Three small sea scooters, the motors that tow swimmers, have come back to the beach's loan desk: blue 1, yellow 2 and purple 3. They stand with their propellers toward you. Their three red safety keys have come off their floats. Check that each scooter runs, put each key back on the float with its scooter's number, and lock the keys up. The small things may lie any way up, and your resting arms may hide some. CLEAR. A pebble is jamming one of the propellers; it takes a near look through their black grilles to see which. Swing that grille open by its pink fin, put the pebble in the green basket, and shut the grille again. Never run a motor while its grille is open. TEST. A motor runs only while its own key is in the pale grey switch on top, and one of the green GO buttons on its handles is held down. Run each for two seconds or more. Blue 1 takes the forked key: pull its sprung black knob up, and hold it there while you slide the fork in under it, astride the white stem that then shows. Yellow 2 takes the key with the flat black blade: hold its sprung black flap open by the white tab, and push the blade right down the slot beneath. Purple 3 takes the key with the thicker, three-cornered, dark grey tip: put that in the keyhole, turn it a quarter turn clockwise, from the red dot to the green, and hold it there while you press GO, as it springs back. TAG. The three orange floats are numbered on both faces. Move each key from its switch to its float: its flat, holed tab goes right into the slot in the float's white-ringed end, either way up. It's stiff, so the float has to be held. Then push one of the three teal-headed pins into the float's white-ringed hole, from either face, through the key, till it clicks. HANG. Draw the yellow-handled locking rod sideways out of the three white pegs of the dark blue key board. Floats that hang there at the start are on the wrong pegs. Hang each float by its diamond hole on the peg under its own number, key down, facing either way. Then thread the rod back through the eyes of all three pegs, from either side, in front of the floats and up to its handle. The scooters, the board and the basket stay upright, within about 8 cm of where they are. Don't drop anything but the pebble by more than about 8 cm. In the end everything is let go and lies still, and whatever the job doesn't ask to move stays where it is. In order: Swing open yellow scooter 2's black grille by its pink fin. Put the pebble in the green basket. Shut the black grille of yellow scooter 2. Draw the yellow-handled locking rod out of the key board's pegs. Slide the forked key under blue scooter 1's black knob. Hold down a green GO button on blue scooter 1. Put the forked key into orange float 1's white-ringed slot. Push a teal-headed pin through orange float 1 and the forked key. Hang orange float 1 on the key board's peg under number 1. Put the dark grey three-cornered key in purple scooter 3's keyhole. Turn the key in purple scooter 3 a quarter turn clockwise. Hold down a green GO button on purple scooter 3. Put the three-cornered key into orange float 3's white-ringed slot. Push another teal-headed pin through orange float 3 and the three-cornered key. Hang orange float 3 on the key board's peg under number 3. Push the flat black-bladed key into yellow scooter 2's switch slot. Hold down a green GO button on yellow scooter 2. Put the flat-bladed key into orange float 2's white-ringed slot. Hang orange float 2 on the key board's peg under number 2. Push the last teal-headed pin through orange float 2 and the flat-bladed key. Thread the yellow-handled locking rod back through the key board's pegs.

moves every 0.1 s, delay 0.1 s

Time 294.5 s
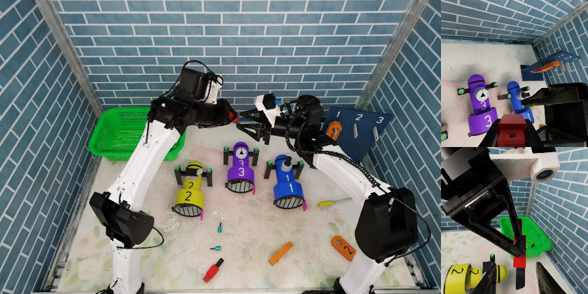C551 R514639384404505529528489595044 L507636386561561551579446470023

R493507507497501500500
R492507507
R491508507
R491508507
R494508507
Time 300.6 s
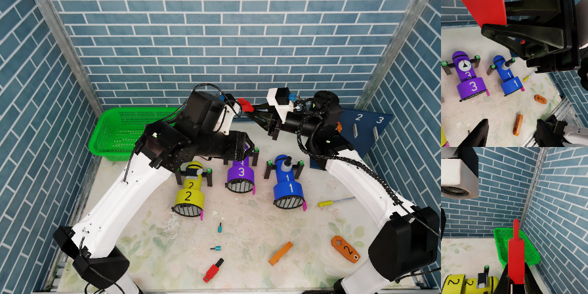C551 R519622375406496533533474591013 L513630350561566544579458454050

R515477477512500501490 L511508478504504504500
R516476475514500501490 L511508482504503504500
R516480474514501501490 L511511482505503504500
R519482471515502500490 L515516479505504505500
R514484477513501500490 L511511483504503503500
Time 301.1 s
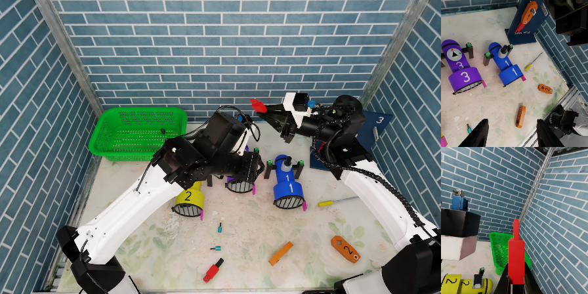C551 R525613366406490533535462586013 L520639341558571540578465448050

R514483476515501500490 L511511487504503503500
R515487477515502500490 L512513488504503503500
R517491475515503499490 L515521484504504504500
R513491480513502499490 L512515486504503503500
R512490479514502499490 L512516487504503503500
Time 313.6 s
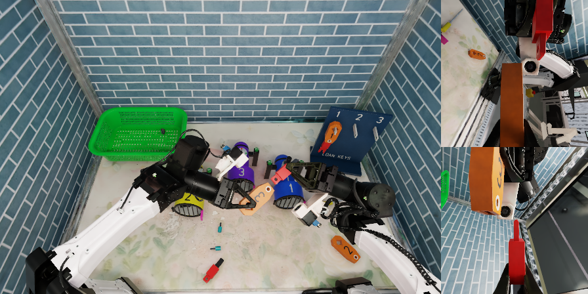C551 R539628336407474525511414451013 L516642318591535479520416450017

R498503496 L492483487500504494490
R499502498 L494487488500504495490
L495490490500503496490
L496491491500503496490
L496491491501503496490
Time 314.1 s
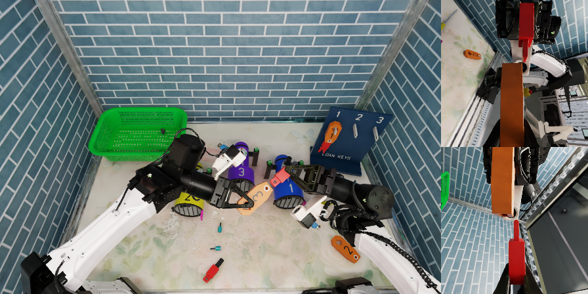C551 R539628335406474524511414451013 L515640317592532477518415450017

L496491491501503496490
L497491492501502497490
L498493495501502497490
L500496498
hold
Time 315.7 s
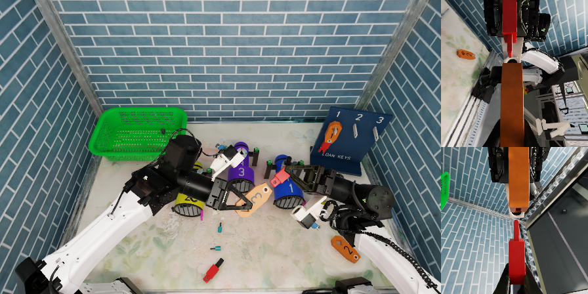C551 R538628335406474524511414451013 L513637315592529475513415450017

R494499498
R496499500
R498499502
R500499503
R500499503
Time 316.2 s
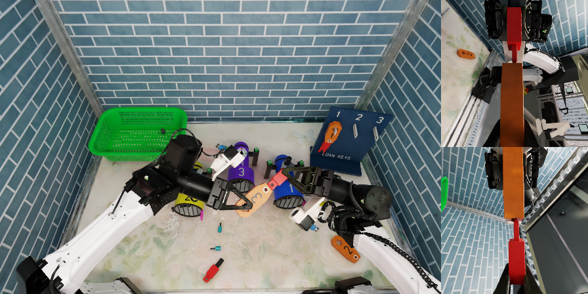C551 R537628333406474521513414451013 L513637315592529475513414450017

R500499503
R500499503
R500499503
R500499502
R500498501
R500497500
R500497500
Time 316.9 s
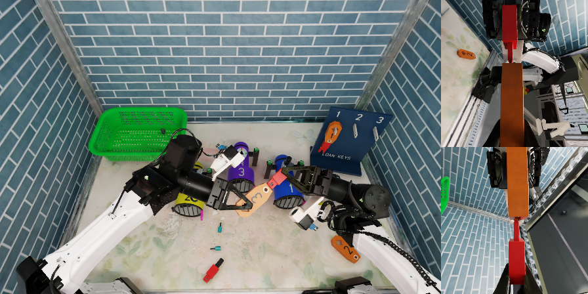C551 R537629334406475522512413451013 L513637315592529475513415450017

R500498499
R500499500
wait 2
R499500498500499499490
R497501498500498499490
R496501497
R495502496499497500490
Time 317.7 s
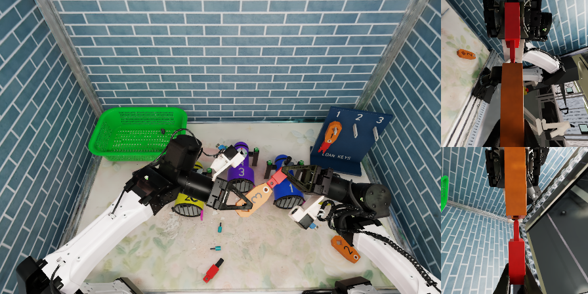C551 R536628334406474521512414451013 L513637315592529475513415450017

R496503497499497500490
R496503497499497500490
R497502497
R498501496
R498501496
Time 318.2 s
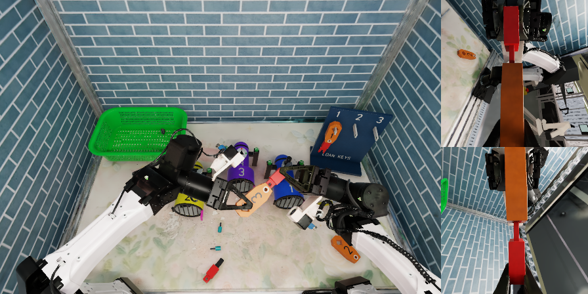C551 R535629334405474520513414451013 L514637315592529475513415450017

R498501496
R498501496
R498501496
R498501496
R498501497
R498501497
R499501497
R499501497
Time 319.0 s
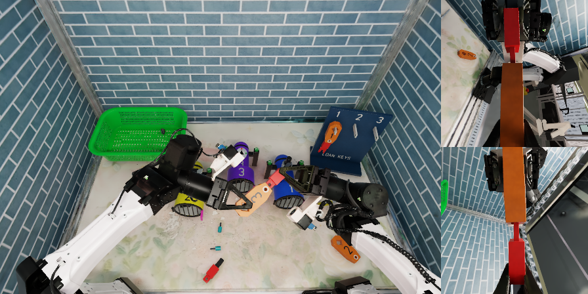C551 R535629334405474519514413452014 L513637315592529475513415449017

R499501498
R501506500499501498490 L498493499503500498490
R503511502498503497490 L497487497505501496490
R505515504497506496490 L496481496507501494490
R506519506495507495490 L495474493509503492490
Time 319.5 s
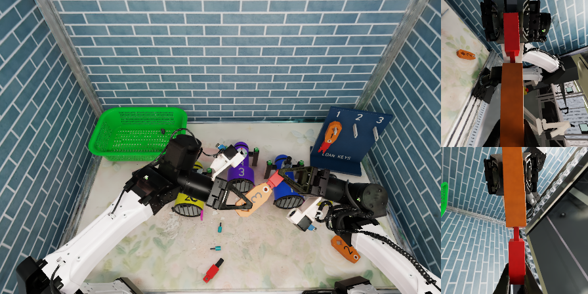C551 R535629333405475519514413452014 L513637315592528475512415449017

R499520500496503494490 L497476499510500492490
R493522493496498494490 L498479505511498493490
R491520492497497495490 L498482506509498494490
R491517493497499496490 L498485506508497496490
R492515493498499496490 L499487506507497497490
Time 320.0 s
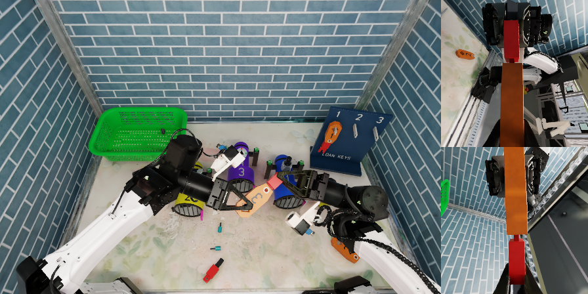C551 R533629331405475521512413451014 L514637315592528474512415449017

R492513493499500497490 L499490506506497498490
R493514492499497496490 L499489508507496497490
R493515489499494495490 L500489510508496497490
R493516487499492494490 L501488511509496496490
R492518485498491493490 L502488512510496496490
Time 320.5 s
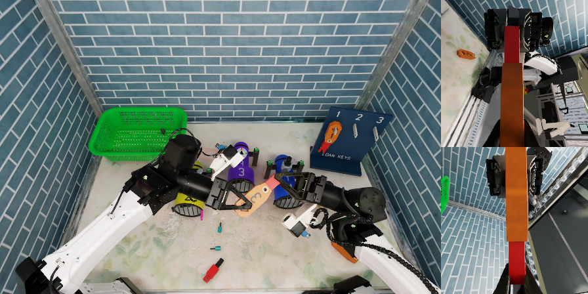C551 R532630331406475524511414451014 L513637315592529475513415450017

R492517485498491493490 L502488512510496496490
R492518485498491493490 L502488512510496496490
R494514489499493495490 L502490509508497496490
R496511492499494496490 L503491506506498497490
R497509494500496497490 L503493504505499497490
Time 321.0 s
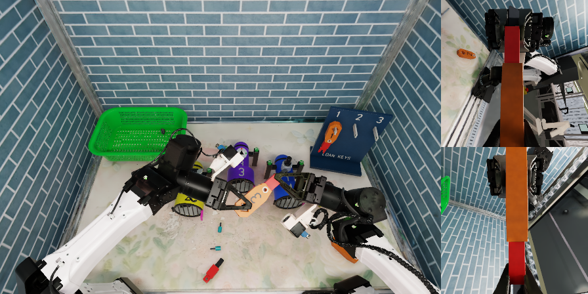C551 R532630330406475525510413451014 L513637315592529475513415450017

R497508495500496497490 L503494503505499497490
R498506497500497498490 L503495503504499498490
R499504498500498498490 L502498502502499499490
R500502500501500499490 L502499502501500499490
R500501501 L502501501500500500490
L502501501
L502501501
L502501501
L502501501
L502501501
L502501501
L502501501
L502501501
R500501501500501499522 L502501501
R500501501500500499522 L502501501
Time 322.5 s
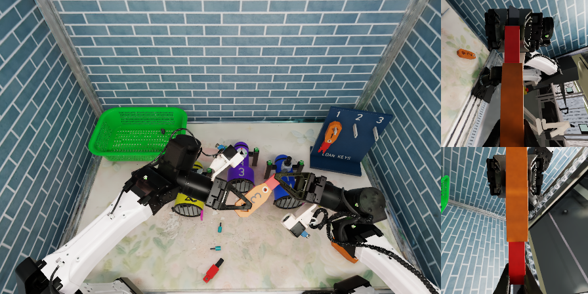C551 R532630330406475525510414450015 L513637315592529475513415450018

R500501501500501500518
R502499503
R502499504 L499498499
R502499504 L499499498
R502499504 L499499498
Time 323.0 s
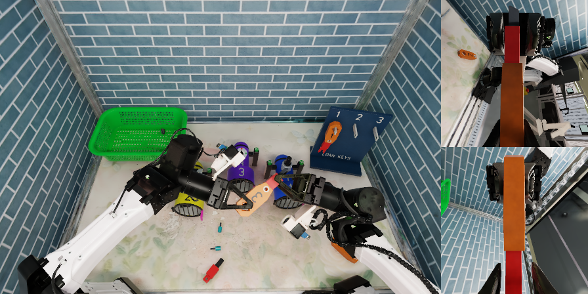C551 R531630330406476523510414450034 L514638316592529475513415450018

R502499504 L499499498
R513502501 L499499498
R524506498 L499499498
R526513495496500500500 L496500501502498500490
R519519489493497499500 L494501503503497501490
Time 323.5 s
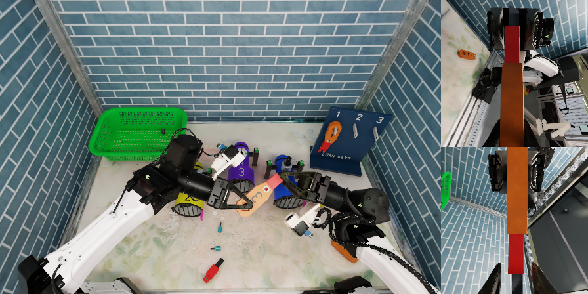C551 R536631332407475528508414450034 L514638316592529475513415450018

R503526490487495499500 L489503504506494503490
R492531493481495499500 L485504503508493505490
R486538499475496499500 L481507503508492506490
R483543504471498498500 L479509505508491507490
R483546508469502497500 L479511506508491508490
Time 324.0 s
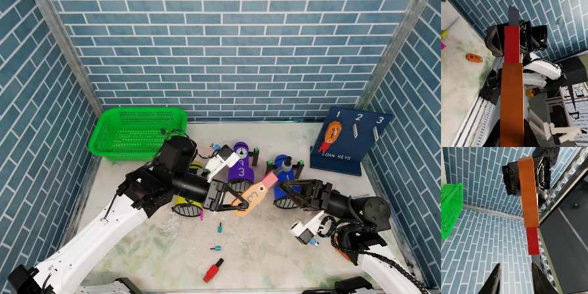C551 R537639330406480529509407465034 L511637316593533482518419444018

R483547509468503496500 L479513506508491509490
R483547508468505495500 L479514505508491509490
R484548507468505494500 L478513505508491509490
R484548506468506493500 L477513505508491509490
R485548505468506492500 L477513506508492510490
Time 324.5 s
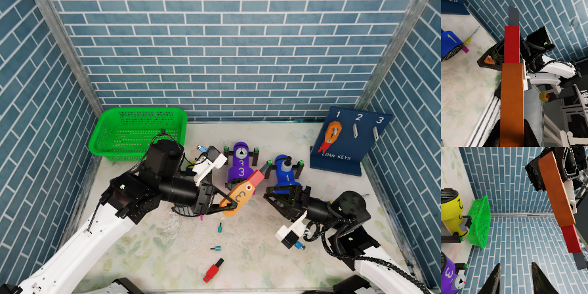C551 R529653331406495535505400498034 L504639317591540496529428438018

R486546503469506491500 L477513506508492510490
R486542502470506491500 L477514505508492510490
R486536500471506491500 L477512505508492510490
R486533499472506491500 L476511504508492510490
R487533497472506491500 L476512505508492510490
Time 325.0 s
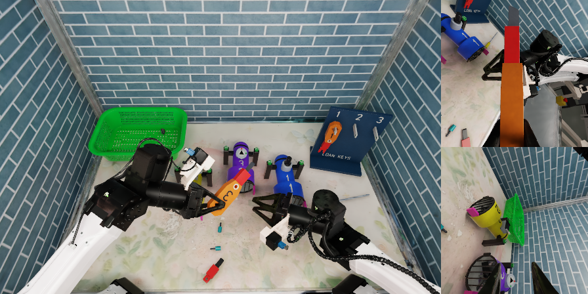C551 R523669331410520538493406534034 L497640318587548509541438433018

R487533495472506491500 L476512506507492510490
R487533493472507491500 L476512505507492510490
R487532493473507491500 L475513505507492511490
R487530492473508490500 L475513504507492511490
R487530492473508490500 L475513505507492511490
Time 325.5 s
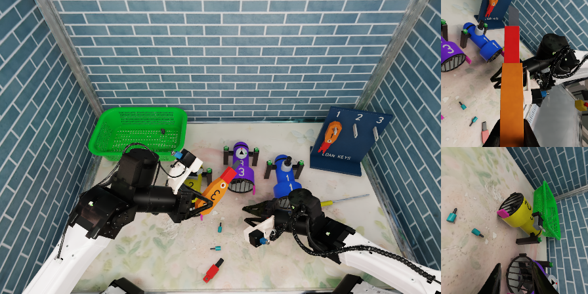C551 R517682329417544534485424563034 L489642320582553522552450431018

R487529490473508490500 L475512505507492511490
R487530489473508490500 L475512505507492511490
R487531487473508490500 L475512505507493511490
R487531486473509490500 L475512504507493511490
R486530484473509489500 L475512504507493511490
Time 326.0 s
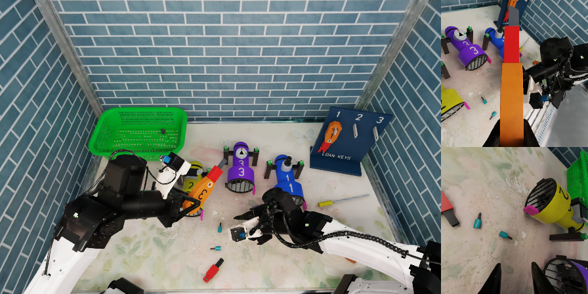C551 R512693327429566525482449584034 L481643321574557535562463431018

R486529484474509489500 L475512504506492511490
R487527483475509490500 L476511504506493511490
R489524483477508491500 L478510504505493510490
R491521484480507493500 L480510504504494509490
R494513488485505496500 L485509503502496507490
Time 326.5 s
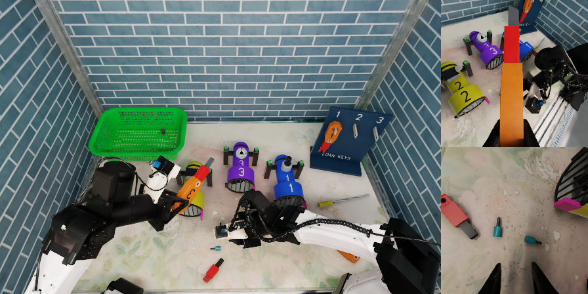C551 R507704322441580511486476596034 L474644322565559547570476433018

R494510488487504497500 L487509502501496506490
R494509488488503497500 L489508502501497506490
R492508488489502498500 L489508501501497506490
R493509488489502498500 L489507501501497505490
R493509488489502498500 L489507501500497505490
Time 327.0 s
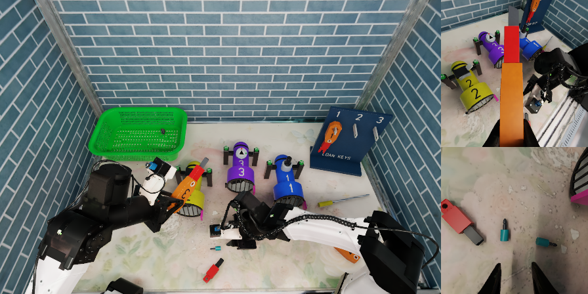C551 R505708321447585505492489599034 L471645322561560551573482434018

R492508488489502498500 L489507501500497505490
R492508488489501498500 L490507501500497505490
R494505488491500499500 L492506501500497504490
R495503489493500500500 L493506501499498503490
R496501489494499501500 L494507501499498503490
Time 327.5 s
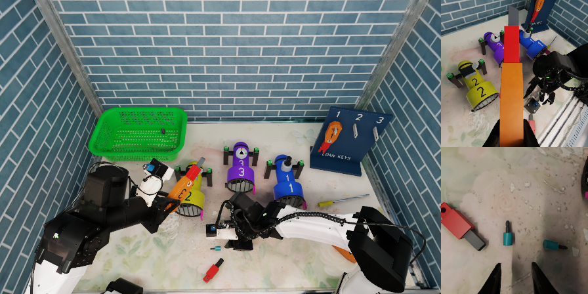C551 R504711320451587502495495600034 L469645323559561554575485435018

R496501491494499502500 L495506500499498503490
R496500492495499502500 L496506499499499503490
R496500492495499502500 L497505500
R497501493496499501500 L498504500
R497501494497499501500 L499503500
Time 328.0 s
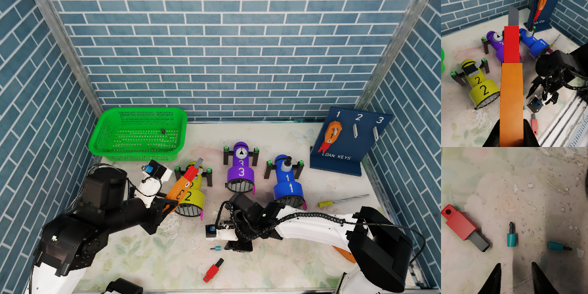C551 R504710319450587500495497600034 L468645322557561555576486436018

R498501496
hold
hold
hold
hold
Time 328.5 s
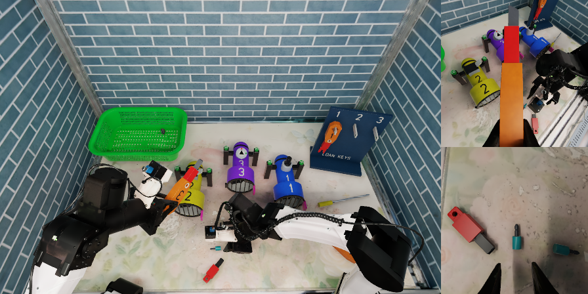C551 R503711317449586497494500600034 L468646322556562554576487436018

R498504501
R496508501
R493511502
R492513502
R492512502
R492509503
R493508503502502501500
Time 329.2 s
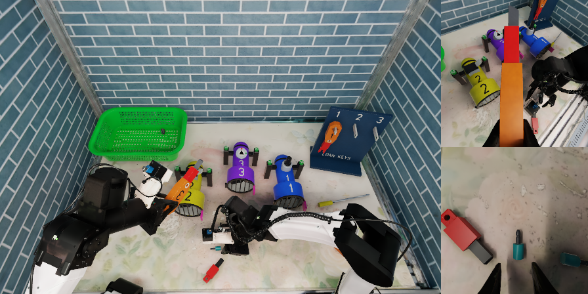C551 R501715317450587496493501600034 L468646322556562554576487436018

R494508503
R495508503
R496509503
R498509504
R499507504
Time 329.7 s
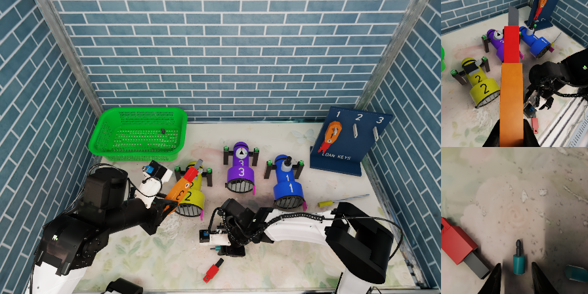C551 R498718317449586496494501600034 L468646322556562554576487436018

R501504504
R502503503
R502503503
R502503503
R503503502
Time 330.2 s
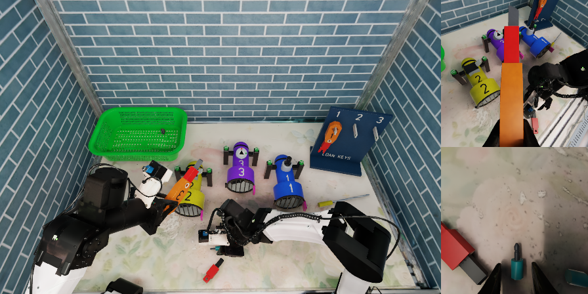C551 R498719317449586497494500600034 L468646322556562554576487436018

R503503501
R503503499
R503503499
R502502499
hold
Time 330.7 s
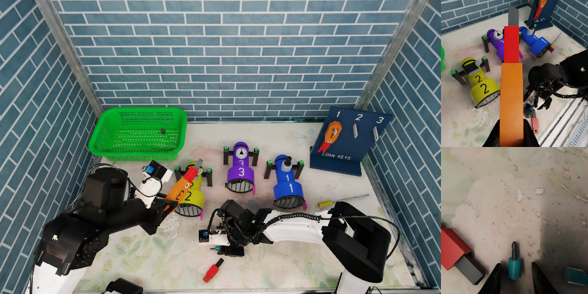C551 R498719318449586499495499600034 L468646322556562554576487436018

hold
hold
R500500500500500500467 L501505495
R500500500500500500467 L503510489
R500500500500500500486 L503513485
R500500500500500500489 L502511484
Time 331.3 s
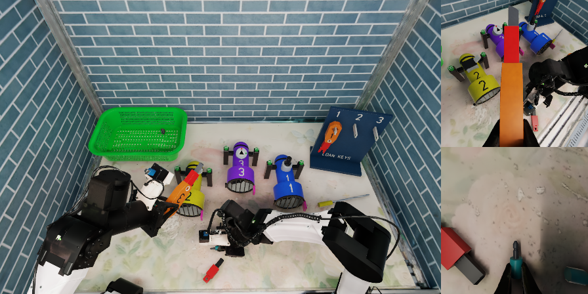C551 R498719317450586499495499600012 L468650321556565552576486436018

R500500500500500500489 L500508486502498498490
R500500500500500500489 L500509488502498498490
R500494500 L500511490
R500488500 L500512491
R502474498499501500490 L499511491502498498490
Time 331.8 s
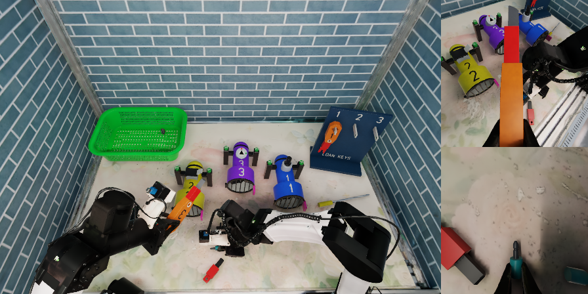C551 R498719317450586499495499600012 L468656314557564551575486435018

R503460497499502500490 L500510492502498498490
R508449494497506501490 L500507495502498498490
R512443492497509503490 L501505497502498498490
R518449489495510502490 L501503499503497498490
R525457485493511500490 L502502499503498498490
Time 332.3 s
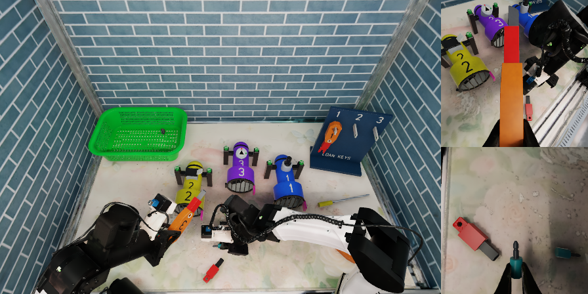C551 R501707315449586499500502600012 L469663310557565550575485435018

R529463483492512498490 L503501500503498498490
R532464481491513498490 L503500501503497498490
R526473485493511498490 L503498502503498498490
R527475484492512498490 L504496502503498498490
R530476482490514497490 L505496504503497497490
